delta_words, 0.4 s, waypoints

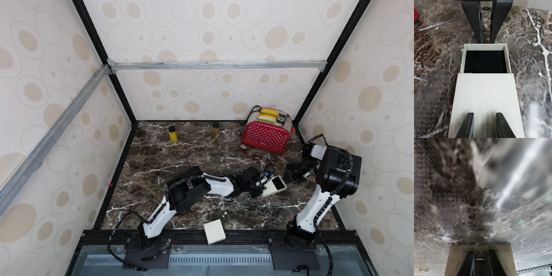R 415 845 409, -39 91 -11, 28 0 -96, 18. L 282 821 372, 79 57 24, 29 0 -96, 25. Camera 870, 0 76 64, 100 0 0

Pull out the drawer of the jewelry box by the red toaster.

R right 16 up 33 away 21 tipaway 6 cw 2 tipright 3 open 11 L right 4 up 32 away 5 tipaway 2 tipright 4 close 1
